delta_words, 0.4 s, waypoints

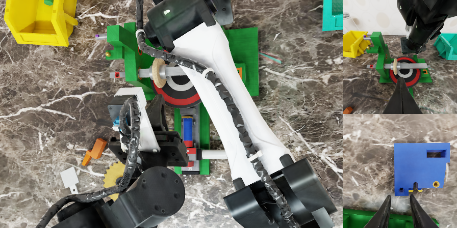R -155 664 247, -5 91 41, 99 1 12, 38. L -204 555 59, 1 47 88, 100 0 -1, 0. Camera 692, -31 95 8, 95 32 0

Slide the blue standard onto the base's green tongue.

R right 2 down 6 away 2 tipaway 0 open 1 L down 1 tipaway 0
